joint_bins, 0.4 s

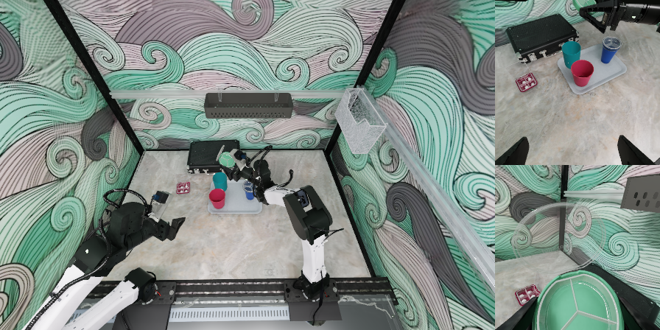R joints 27 115 66 52 -26 -6, 465 19 231, 60 80 4, 79 -60 13, 74. L joints -28 35 48 -49 0 0, 200 195 249, 71 -38 -59, -47 -88 0, 88. Camera -122 -56 898, 64 -2 -77, -1 -100 1

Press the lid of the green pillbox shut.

131 153 123 195 141 183 175 128 128 128 128 128 128 243
